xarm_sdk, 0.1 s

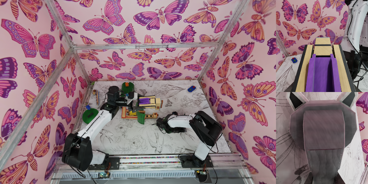R 223 -263 39, 30 -74 -60, -22 -66 71, 28. L 275 40 309, -3 -100 -5, -98 4 -22, 66. Camera -105 73 888, 62 0 -78, -2 -100 -1
right.set_servo_cartesian([223.2, -262.7, 39.2, 130.0, -21.3, 5.1])
right.set_gripper_position(249)
left.set_servo_cartesian([274.8, 39.6, 308.8, -102.8, -77.1, -169.2])
left.set_gripper_position(597)

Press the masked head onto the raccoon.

right.set_servo_cartesian([222.8, -261.3, 50.2, 130.1, -21.0, 5.2])
right.set_gripper_position(0)
left.set_servo_cartesian([274.9, 39.7, 309.0, -102.8, -77.1, -169.2])
left.set_gripper_position(228)
